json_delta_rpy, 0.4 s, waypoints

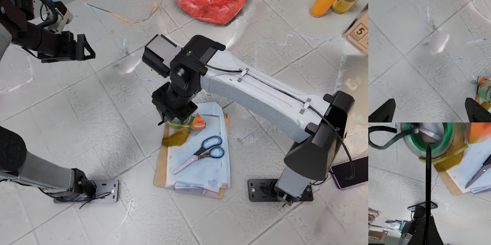R 190 46 168, -20 34 -92, -66 -74 -13, 6. L 381 305 194, 33 -25 -91, -11 -97 23, 91. Camera -3 -5 705, 32 0 -95, -1 -100 0

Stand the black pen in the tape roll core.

{"right": {"position": {"x": 15.3, "y": -8.0, "z": -42.0}, "rotation": {"roll": -2.5, "pitch": 5.7, "yaw": -1.9}, "grip": 0.00}, "left": {"position": {"x": 0.1, "y": 0.0, "z": 0.1}, "grip": 1.00}}
